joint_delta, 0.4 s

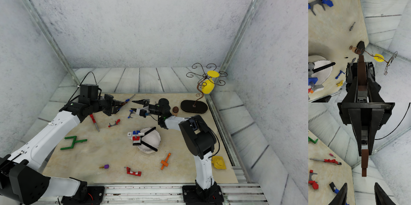R joints 28 119 70 60 -51 -46, 406 63 240, 18 98 11, 56 -20 81, 43. L joints -14 85 77 -31 27 -86, 388 125 277, 56 -62 -55, 56 -21 80, 12. Camera -55 -55 792, 66 -1 -75, -1 -100 0

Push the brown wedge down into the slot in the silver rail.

R506533544513500518501 L500500500499500499488
